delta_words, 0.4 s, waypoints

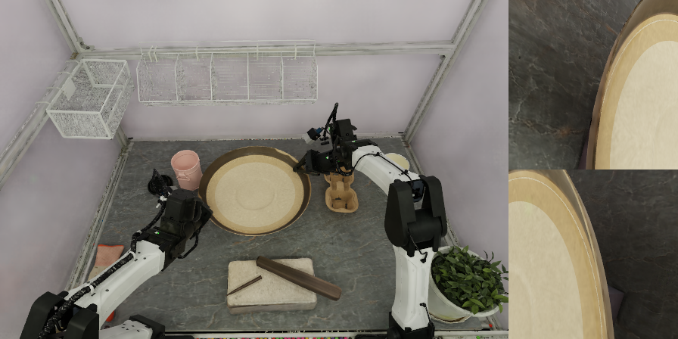R 124 743 606, -74 63 25, 68 66 32, 3. L -160 733 454, 17 61 77, 63 -67 39, 3. Camera 877, -1 78 63, 100 2 0

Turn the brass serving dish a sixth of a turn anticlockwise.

R left 8 down 5 away 2 tipaway 2 tipleft 1 open 40 L left 2 down 10 away 2 tipaway 1 tipleft 2 open 40
